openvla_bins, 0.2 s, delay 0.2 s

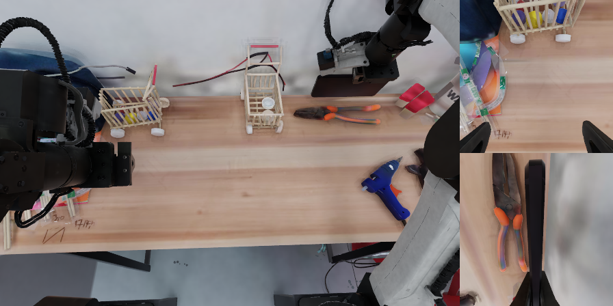R 289 -171 583, 1 24 97, -3 -97 24, 8. L -225 19 455, -3 2 100, 100 -2 3, 94. Camera 545, 2 -46 -89

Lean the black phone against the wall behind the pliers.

128 131 130 127 128 128 0 128 128 128 128 128 128 255
